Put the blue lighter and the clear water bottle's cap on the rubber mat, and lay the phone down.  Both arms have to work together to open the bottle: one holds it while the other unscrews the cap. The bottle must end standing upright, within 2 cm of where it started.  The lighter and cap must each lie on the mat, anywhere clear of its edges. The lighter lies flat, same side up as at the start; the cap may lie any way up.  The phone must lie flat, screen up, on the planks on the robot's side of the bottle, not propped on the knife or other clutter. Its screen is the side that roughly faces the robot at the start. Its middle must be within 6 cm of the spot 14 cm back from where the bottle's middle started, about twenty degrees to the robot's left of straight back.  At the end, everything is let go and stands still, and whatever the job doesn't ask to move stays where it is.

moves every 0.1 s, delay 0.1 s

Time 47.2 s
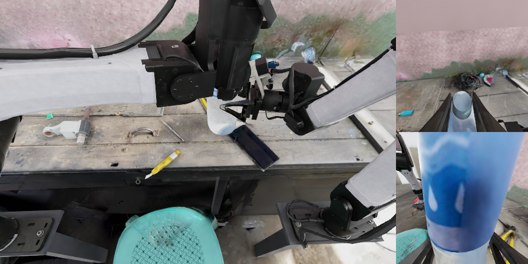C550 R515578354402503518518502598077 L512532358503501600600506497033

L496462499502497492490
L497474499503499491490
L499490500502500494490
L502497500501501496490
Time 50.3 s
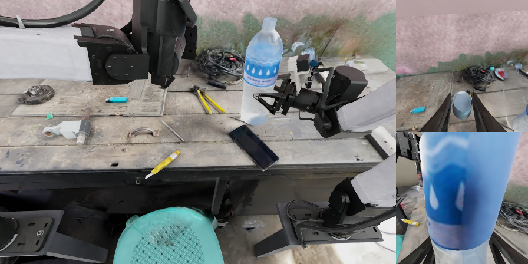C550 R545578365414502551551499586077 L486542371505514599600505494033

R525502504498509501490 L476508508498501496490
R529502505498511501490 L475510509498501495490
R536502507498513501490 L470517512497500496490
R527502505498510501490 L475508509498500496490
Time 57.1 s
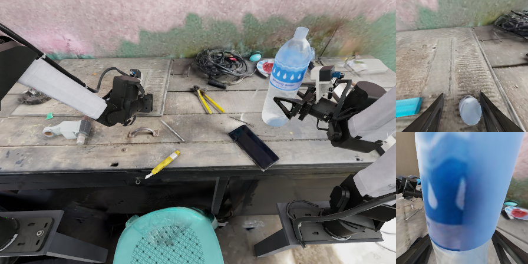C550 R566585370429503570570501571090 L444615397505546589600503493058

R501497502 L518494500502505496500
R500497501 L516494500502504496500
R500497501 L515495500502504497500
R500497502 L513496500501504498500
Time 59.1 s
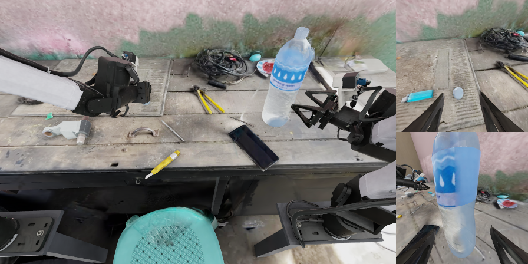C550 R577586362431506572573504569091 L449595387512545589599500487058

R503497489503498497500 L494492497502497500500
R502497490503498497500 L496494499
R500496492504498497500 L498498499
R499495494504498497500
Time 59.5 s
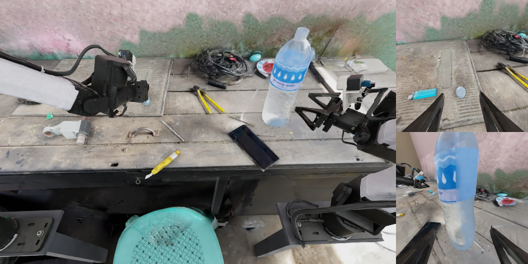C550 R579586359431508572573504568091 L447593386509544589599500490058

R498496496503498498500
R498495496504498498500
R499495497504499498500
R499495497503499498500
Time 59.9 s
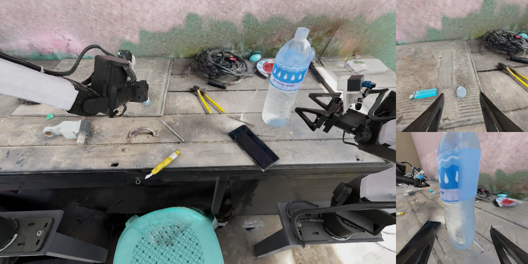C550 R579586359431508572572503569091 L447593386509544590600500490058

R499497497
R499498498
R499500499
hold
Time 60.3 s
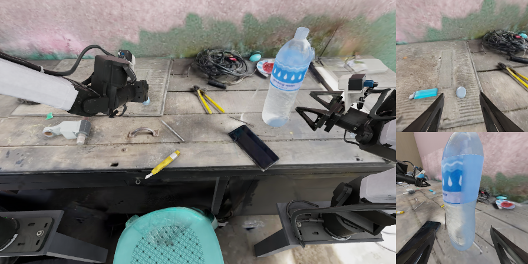C550 R579585359431507572572499570091 L447593386509544590600500490058

hold
hold
hold
hold
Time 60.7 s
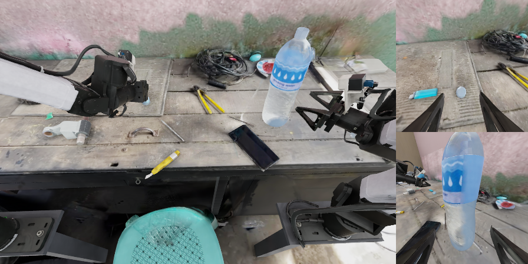C550 R579585358431507572572499570091 L447593386509544590600500490058

hold
hold
hold
hold
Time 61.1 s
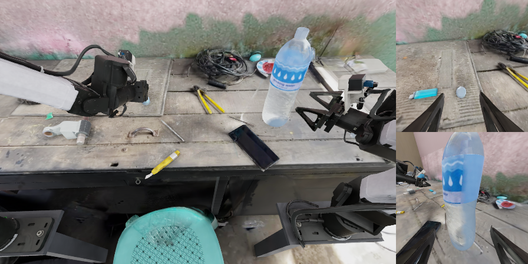C550 R579585358431507572572500570091 L447593386509544590600500490058

hold
hold
hold
hold
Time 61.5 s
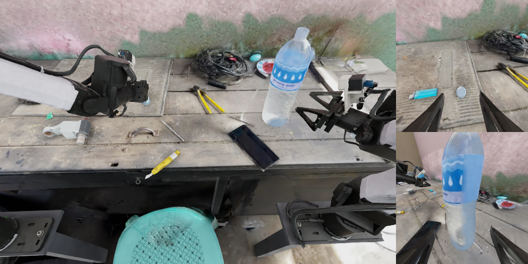C550 R579585358431507572572500570091 L447593386509544590600500490058

done
